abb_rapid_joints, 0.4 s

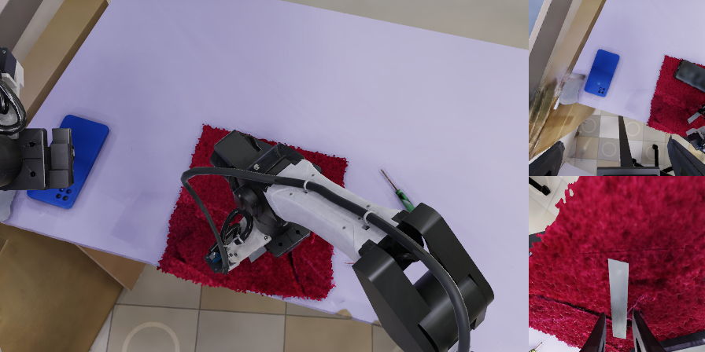R joints 40 108 71 -54 0 -85, 250 -20 25, -2 -1 -100, 81 59 -2, 22. L joints 12 78 98 -84 7 12, 280 274 300, 46 -1 -89, -1 -100 0, 92. Camera -6 2 946, 36 -1 -93, -2 -100 0
T_ROB_R: MoveAbsJ [40.1,108.3,71.0,-54.5,0.3,-85.4], vmax, fine, tool0;
T_ROB_R: g_MoveTo 22.0;
T_ROB_L: MoveAbsJ [12.5,78.3,98.2,-83.7,6.6,12.1], vmax, fine, tool0;
T_ROB_L: g_MoveTo 91.8;

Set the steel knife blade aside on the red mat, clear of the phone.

T_ROB_R: MoveAbsJ [39.9,108.2,70.3,-53.7,0.2,-85.0], vmax, fine, tool0;
T_ROB_R: g_MoveTo 20.8;
